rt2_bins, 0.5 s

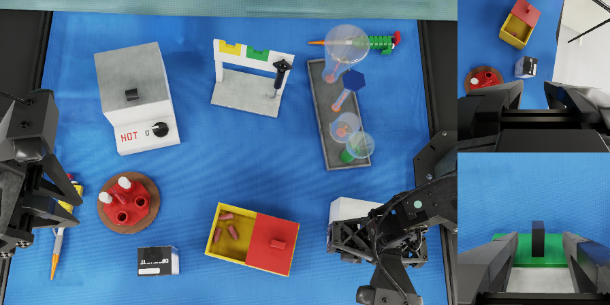R -153 -233 65, -27 4 -96, 14 99 1, 35. L -112 199 296, -24 -57 -79, -90 -18 40, 26. Camera -180 4 819, 27 0 -96, 3 -100 1

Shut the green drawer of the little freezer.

0 128 128 128 128 128 128 120 128 128 128 128 128 128 158
